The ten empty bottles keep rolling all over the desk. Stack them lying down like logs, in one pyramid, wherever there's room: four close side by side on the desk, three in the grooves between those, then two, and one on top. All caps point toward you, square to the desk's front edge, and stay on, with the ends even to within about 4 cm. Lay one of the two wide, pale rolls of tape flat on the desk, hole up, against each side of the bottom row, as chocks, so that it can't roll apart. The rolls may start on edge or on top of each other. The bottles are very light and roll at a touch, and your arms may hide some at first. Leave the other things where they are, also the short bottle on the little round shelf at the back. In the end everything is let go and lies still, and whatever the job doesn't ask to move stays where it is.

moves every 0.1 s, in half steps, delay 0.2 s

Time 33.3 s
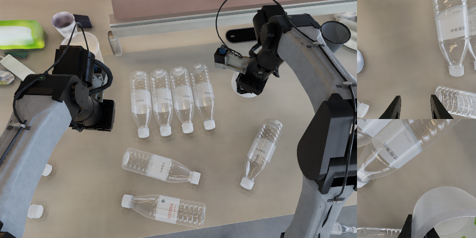C567 R547658339480598504544505590015 L453648313499597523600503491041

R488522490500498500490 L356486536506550499500
R491510494 L366496533506540499500
R493502495 L377504531507532497500
R493498495 L424530517503524494500
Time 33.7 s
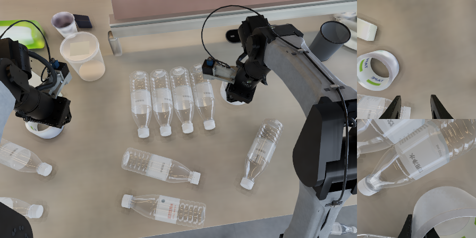C567 R542662336479598502538506592015 L424650317502598519596503473041

R491498494 L460548507501518494500
R491498494 L500536510503514494500
R490496496 L521526508501512492500
R494494497 L521514508501508492500
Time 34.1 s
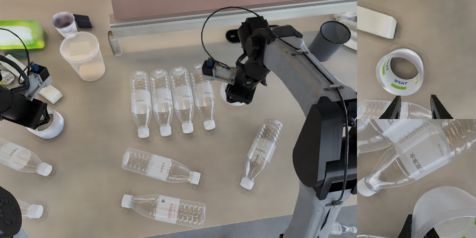C567 R542663336479598502538506592015 L413656318503598517594503467041

R494492499 L515508507503506492500
R494492499 L515504507503506492500
R494492499 L515504505501506492500
R498490502 L513502506503506492500
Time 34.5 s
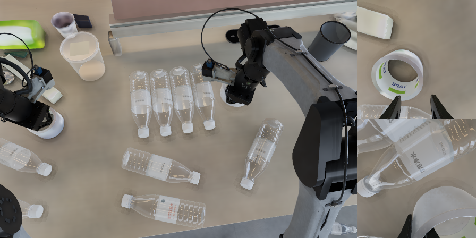C567 R542664335479598501538507592015 L413658318504598517594502465041

R500490502 L513502506503506492500
R500490502 L511502506501504494500
R500490502 L508502503
R500490502 L504500503
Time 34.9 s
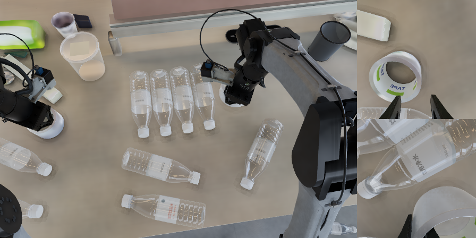C567 R541664335479598501538507592015 L414658319506598518593501464041

R500492502 L502496502
R500494500 L500494502
L500494502
L500494502
